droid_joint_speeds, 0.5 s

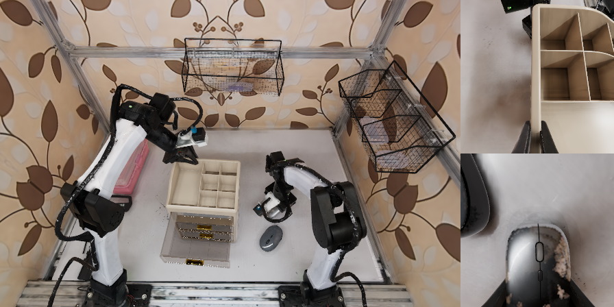R joints 16 104 68 -54 2 -112, 305 -228 36, 2 -1 -100, 81 59 1, 55. L joints -21 114 129 -92 38 69, 334 65 278, -5 -63 -77, -100 7 0, 9. Camera -129 -58 883, 63 1 -78, 1 -100 -1

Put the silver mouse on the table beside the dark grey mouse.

[0.00, 0.07, 0.03, -0.01, 0.00, -0.01, 0.44, 0.00, 0.00, 0.00, 0.00, 0.00, 0.00, 0.97]
